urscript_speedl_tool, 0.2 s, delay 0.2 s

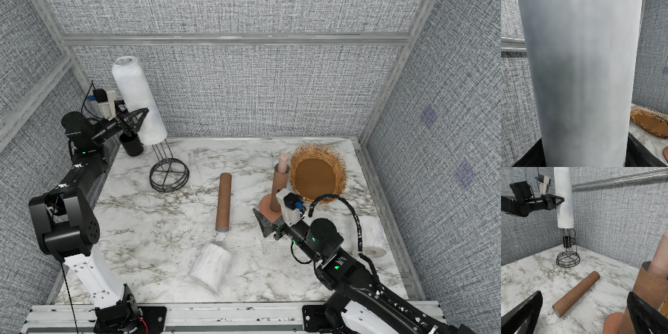R 49 618 365, -65 2 76, 76 0 65, 91. L -353 511 654, 70 -15 70, 71 -2 -71, 67. Camera 882, 0 78 62, 100 0 0

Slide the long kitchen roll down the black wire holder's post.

speedl(in_tool([0.000, 0.000, 0.000, 0.00, 0.00, 0.00]), a=5) # right
rq_move(0) # right
speedl(in_tool([-0.102, 0.007, -0.022, -0.03, 0.00, 0.02]), a=5) # left
rq_move(97) # left
